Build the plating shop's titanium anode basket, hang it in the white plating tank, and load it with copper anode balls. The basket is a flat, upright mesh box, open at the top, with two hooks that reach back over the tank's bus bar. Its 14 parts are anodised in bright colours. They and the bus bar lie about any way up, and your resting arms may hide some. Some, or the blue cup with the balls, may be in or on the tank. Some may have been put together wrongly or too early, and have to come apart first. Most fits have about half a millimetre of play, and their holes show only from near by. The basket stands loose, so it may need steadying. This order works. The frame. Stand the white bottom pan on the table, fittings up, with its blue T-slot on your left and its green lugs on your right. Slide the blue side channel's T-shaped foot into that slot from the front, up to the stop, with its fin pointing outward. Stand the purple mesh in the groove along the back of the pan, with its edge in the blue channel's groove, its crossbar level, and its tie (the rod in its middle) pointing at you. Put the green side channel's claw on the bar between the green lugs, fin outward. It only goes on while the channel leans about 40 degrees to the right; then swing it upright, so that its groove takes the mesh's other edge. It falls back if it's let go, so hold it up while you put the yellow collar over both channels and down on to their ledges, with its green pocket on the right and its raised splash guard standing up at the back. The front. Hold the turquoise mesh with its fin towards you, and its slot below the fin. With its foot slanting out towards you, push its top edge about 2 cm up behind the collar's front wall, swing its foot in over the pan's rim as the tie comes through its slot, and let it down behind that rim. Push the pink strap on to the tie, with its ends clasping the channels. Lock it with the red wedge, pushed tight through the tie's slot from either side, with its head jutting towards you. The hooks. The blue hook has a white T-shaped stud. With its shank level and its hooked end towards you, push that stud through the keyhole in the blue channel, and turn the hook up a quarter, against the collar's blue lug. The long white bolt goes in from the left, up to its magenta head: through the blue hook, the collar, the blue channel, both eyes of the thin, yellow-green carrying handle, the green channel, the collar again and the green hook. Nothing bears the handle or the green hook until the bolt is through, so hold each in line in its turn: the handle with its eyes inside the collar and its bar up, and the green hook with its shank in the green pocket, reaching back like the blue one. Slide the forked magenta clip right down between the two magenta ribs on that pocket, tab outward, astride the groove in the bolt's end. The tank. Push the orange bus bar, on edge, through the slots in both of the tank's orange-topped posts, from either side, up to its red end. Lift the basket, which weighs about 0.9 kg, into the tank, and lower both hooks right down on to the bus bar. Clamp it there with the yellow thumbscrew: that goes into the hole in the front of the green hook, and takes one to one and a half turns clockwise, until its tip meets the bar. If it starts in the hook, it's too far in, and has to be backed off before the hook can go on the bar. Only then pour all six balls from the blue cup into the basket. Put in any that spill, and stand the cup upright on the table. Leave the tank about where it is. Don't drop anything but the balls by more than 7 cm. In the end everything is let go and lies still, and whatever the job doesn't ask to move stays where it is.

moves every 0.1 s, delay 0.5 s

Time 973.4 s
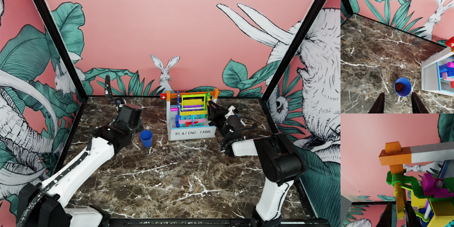C550 R549673410469493595485599502016 L460666380492561579594479526035

R501501501497515500528
R503502501496521500515
R504502502495525501500
R509499503500522478500
R512498503504518456500
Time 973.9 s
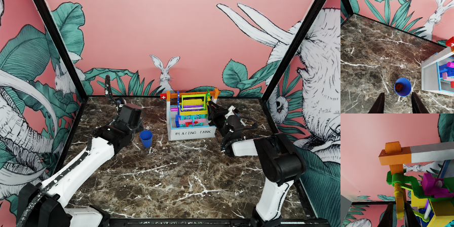C550 R549673410469493595485599502021 L460666380492561579594479526035

R512500503506514437500
R509500502507511428500
R506499501507509423500
R504499501507508421500
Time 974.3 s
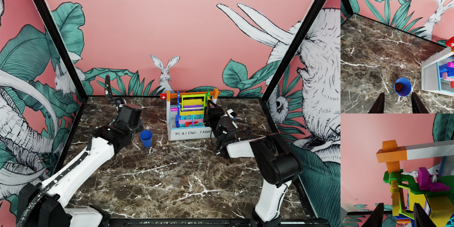C550 R547674410483496598487599502042 L460666380492561579594479526035

R503499501507508420500
R502499501508508420500
R502499501508507420500
R502499501508507420500
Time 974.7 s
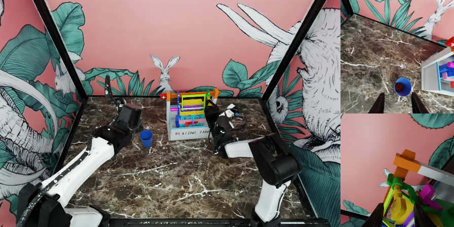C550 R549674410492496600542590507042 L460666380492561579594479526035

R501499501508507420500
R501499501508506420500
R501499501508506420500
R501500501508506420500
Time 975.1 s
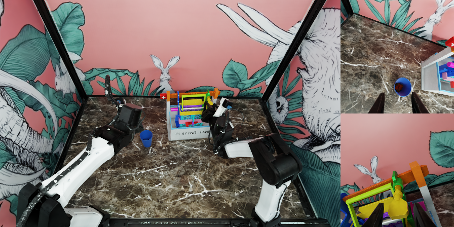C550 R550673410492495600593535509042 L460666380492561579594479526035

R500500500508505421500
R500500500508505421500
R500500500506504443500
R500500500504502466500
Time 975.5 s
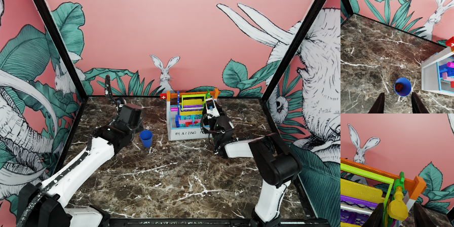C550 R550672410491494599590457506042 L460666380492561579594479526035

R501500500502501484460
R501500500501501493460
R501500500501500498481
R501501501500500500494
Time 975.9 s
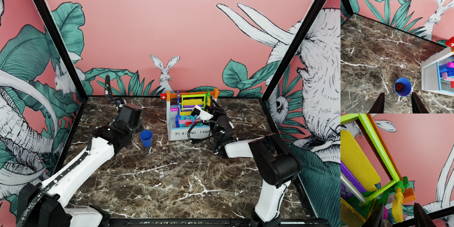C550 R549672410490495599535406499042 L460666380492561579594479526035

R501501501500500501494
R501501500500500501494
hold
hold
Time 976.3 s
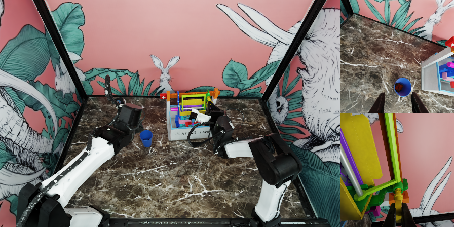C550 R549672410489495599513401496007 L460666380492561579594479526035

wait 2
R501501500499500509494
R500501500498499517494
R500501500496498534494
R500501500495497548494
R500501501494496558494
R500501501494496563494
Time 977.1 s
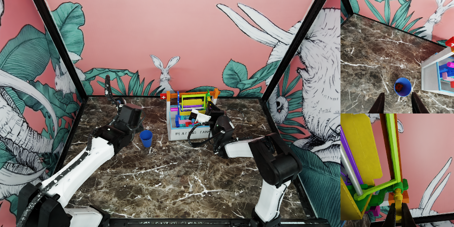C550 R549672410489495599513401496007 L460666380492561579594479526035

R500502501493496566494
R500502501493496567494
R499503501492496568494
R499503501492496568494
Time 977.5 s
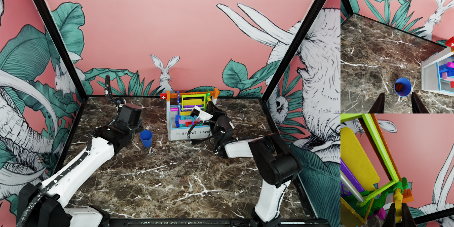C550 R549671410489494599543410499007 L460666380492561579594479526035

R500503501492496569494
R500503501492496568494
R500504501492496568494
R499504501491496568494
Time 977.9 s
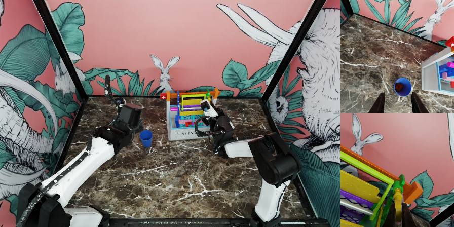C550 R550671410490493599588452505007 L460666380492561579594479526035

R499504501491496568494
R498504500491496567494
R498503500491495567494
R498503500491495567494
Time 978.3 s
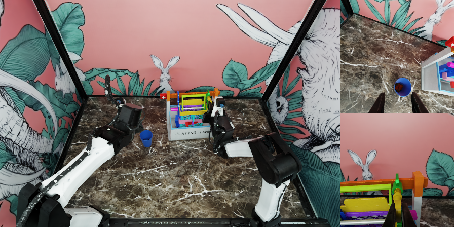C550 R551672411492492599598516509007 L460666380492561579594479526035

R497503500491495567494
R497503500491495566494
R497502500492495566494
R497502499492495566494
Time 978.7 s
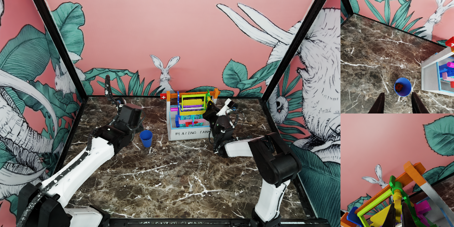C550 R551673411494493600567574509007 L460666380492561579594479526035

R497501499493496547494
R497501499495497529494
R497501499497498513494
R497500499497499506494
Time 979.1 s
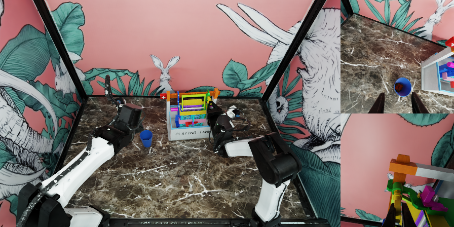C550 R551673411494495600507600505007 L460666380492561579594479526035

R497500499
R497500499
R497500499
R497500499
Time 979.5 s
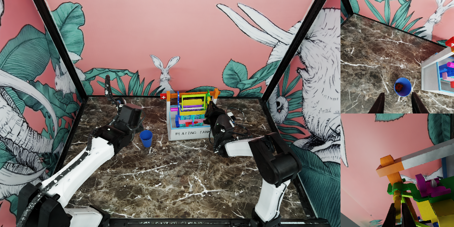C550 R550674411494497600462592501007 L460666380492561579594479526035

R497500499
R497500499
R498501499
R498501499
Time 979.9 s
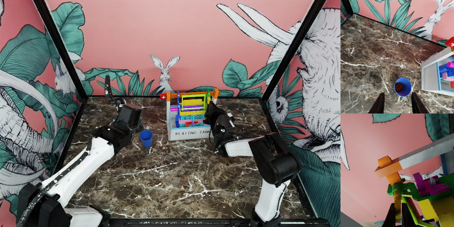C550 R550674411494497600457590500007 L460666380492561579594479526035

R498501499
R498501499
R498501499
hold
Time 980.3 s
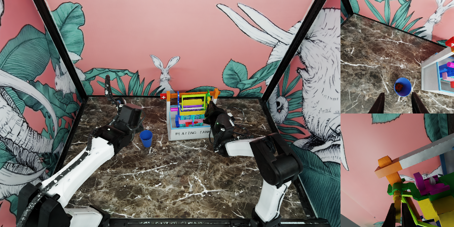C550 R550674411494498600457590499007 L460666380492561579594479526035

hold
hold
R499501499500500500536
R499501499500500500536
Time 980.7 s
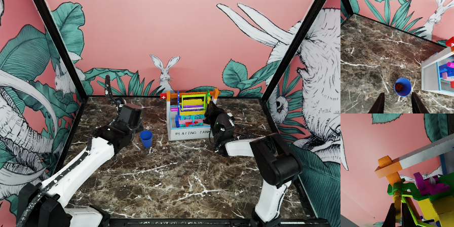C550 R550673411494499600458591499007 L460666380492561579594479526035

R500500499501500500525
R505497501
R507497501
R506497501
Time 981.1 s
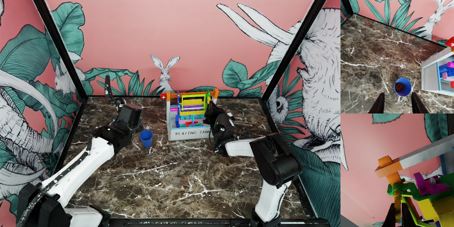C550 R550674411494499600458591499012 L460666380492561579594479526035

R505497501504502478500
R504496501506503456500
R503497501507504438500
R502497501508505429500
